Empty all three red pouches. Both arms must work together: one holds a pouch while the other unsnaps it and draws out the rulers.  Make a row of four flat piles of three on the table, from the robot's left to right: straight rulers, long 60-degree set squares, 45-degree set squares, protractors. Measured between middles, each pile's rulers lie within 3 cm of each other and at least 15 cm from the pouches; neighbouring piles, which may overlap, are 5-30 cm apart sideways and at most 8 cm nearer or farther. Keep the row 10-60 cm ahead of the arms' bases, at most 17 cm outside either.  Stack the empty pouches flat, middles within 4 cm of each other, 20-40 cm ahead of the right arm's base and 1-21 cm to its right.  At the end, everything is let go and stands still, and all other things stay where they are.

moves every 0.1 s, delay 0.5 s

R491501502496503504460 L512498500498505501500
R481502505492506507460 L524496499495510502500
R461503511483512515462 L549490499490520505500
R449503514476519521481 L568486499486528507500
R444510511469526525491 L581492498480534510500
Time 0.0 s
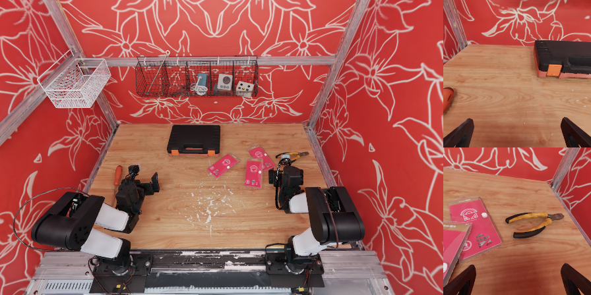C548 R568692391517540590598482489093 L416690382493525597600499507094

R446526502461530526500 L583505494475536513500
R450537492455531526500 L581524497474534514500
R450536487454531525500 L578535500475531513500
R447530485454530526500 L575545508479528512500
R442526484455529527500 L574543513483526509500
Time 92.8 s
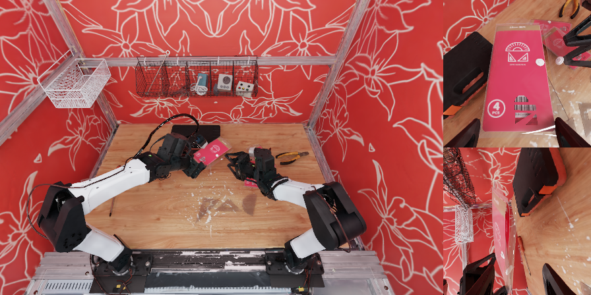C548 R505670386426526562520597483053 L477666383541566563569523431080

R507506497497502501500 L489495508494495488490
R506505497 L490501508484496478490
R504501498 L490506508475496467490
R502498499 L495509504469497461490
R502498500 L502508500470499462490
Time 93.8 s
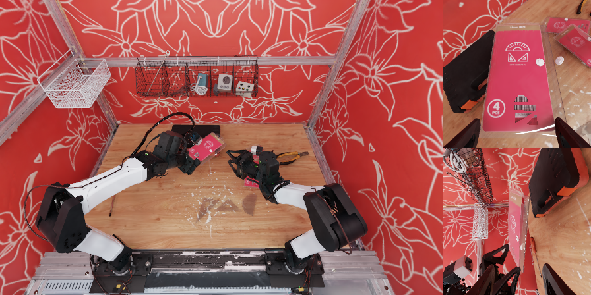C548 R506665386425515565511599490053 L470666388539566564575518436080

R474503525
R476499522 L499501502
R486496516503501500500 L499501503
R491495510 L499500503
R495497507 L499500503
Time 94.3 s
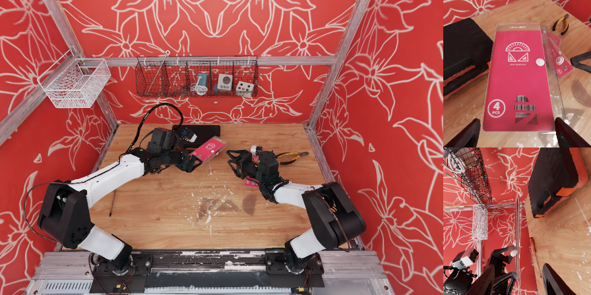C548 R505667387425516564512599488053 L472668386556565551574487434080

R495498506 L499499502
R495498506 L499498502
R494498505 L499498502
R495499504 L500498502
R497499502 L500498501
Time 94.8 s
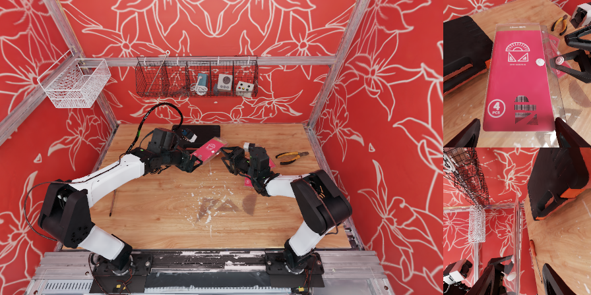C548 R499668392425517564512599488053 L472668386557566550574485435080

R499499502 L500498501
L500498501
L500498501
hold
hold
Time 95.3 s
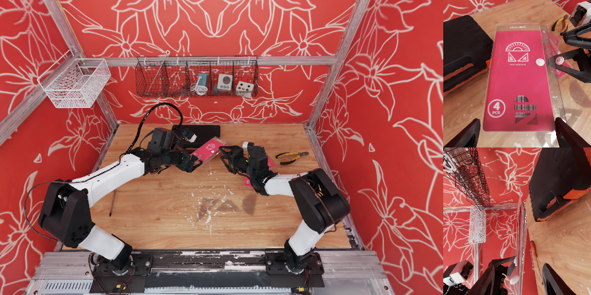C548 R498667393425516565512599489053 L472668386557566550575485435080

hold
hold
hold
hold
R501508498
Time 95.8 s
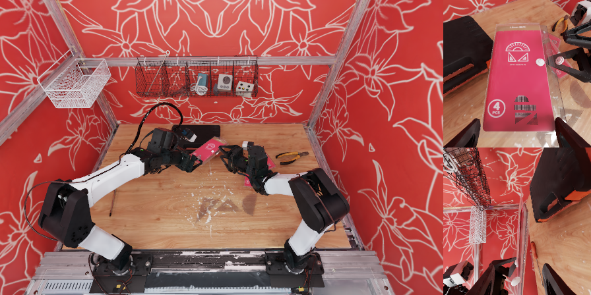C548 R498667394426516565512599490053 L472668386556565550575485435080

R502515497
R505526494
R508535490
R511527491
R511513493
R518493497
R527486499
R531480508499499501495
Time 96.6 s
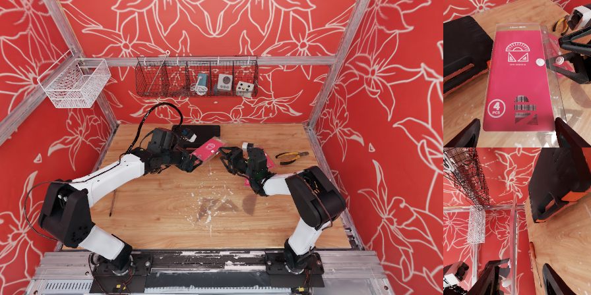C548 R498671393426516565512599490053 L472668387556566551575485436080

R528478515499498500495
R515484521498496500494
R505490522497496500494
R495501515496496499494
R491512510494496499494
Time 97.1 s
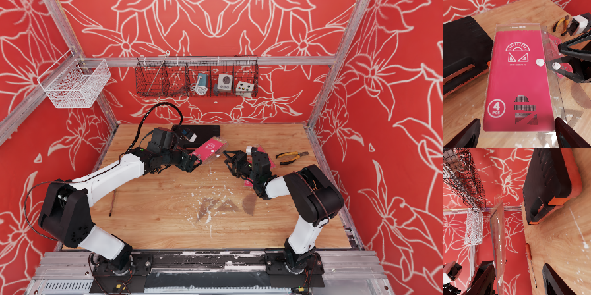C548 R504674394427515566512599490053 L472668387556565551575486435080

R493514504494497499494
R496510501496498499494
R498506498497498499494
R498504497498498500494
R498504497498498500494
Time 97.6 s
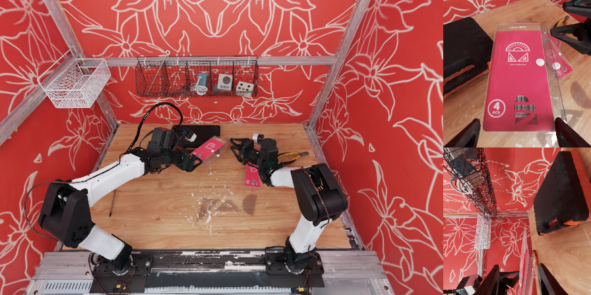C548 R509665404427512567511599493042 L472668387556565551575486435080

R498503497498498500494
R498503497498498500494
R499503498498499500494
R499502499498499500494
R500501499499500500494
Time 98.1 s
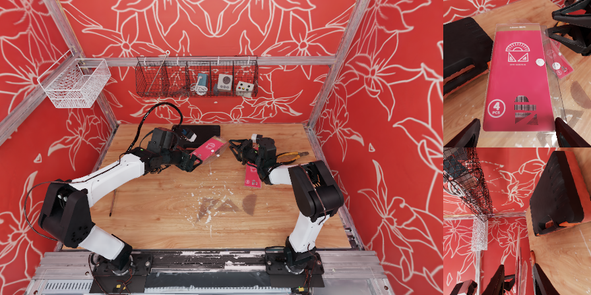C548 R508667406427514566511599491031 L472668387556565551575486435080

R500500500499500500494
R500499500500500500495
hold
hold
hold
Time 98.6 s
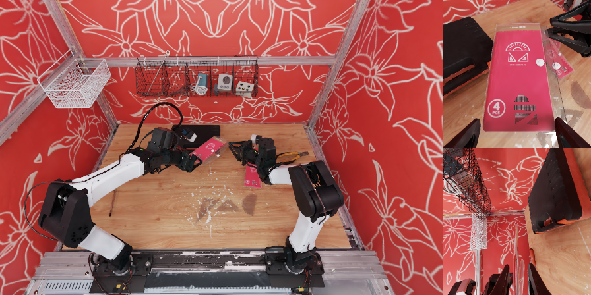C548 R508668405425516565512599489020 L472668387556565551575486435080

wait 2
R499498501
R498498503
R496498504
R494500505
R496503504
R498506504
R501507503
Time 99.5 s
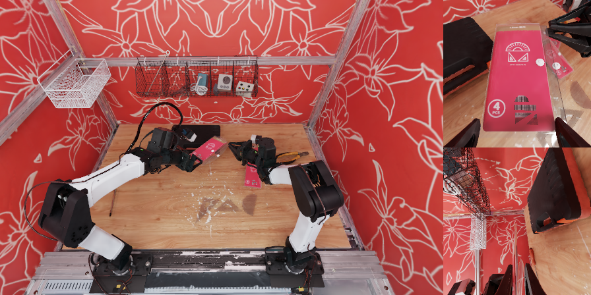C548 R508668405425516565512599489014 L472668387556565551575486435080

R501506503
R501506502
R501506502
R501505502
R501503501
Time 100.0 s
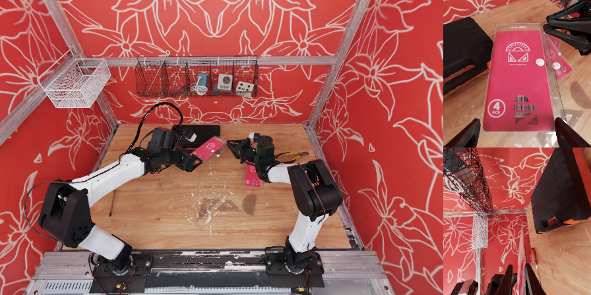C548 R506666406424515564512599491014 L472668387556565551575486435080

hold
hold
hold
R500500500500501500495
R500500500500501500495
R500500500500500500495
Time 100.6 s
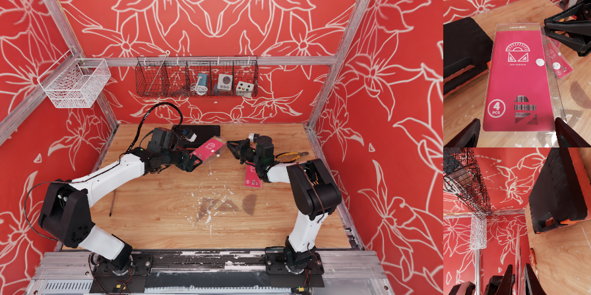C548 R506668406425516564512599490014 L472668387556565551575486435080

R500500500500500500495
R501500500500500500495
hold
hold
hold
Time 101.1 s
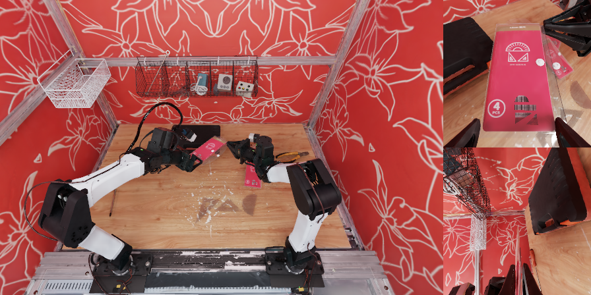C548 R506668406425516565512599489008 L472668387556565551575486435080

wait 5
R502500498501502500500
R504499495501505500500
R509499491501510499500
R513498486502515498500
R515496488503515498500
R516495491504514498500
R518496500503510499500
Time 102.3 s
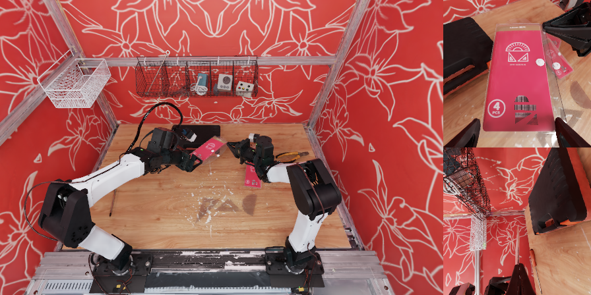C548 R506668406426516565512599489001 L472668387556565551575486435080

R522497507503507499500
R529495506502505499500
R536493504502504499500
R532491494
R526490484502498498500
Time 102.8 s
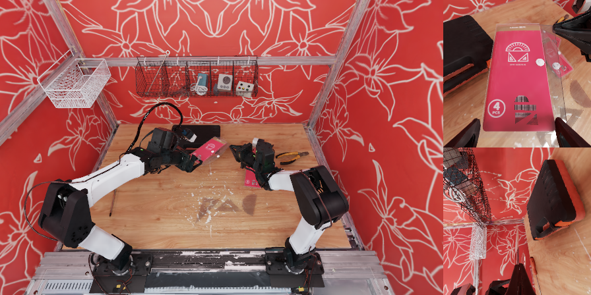C548 R509668402435517574511599488001 L472668386556566550575485435080

R514492483502497498500
R506494487502496498500
R500498491501496499500
R499501493500497499500
R499500494
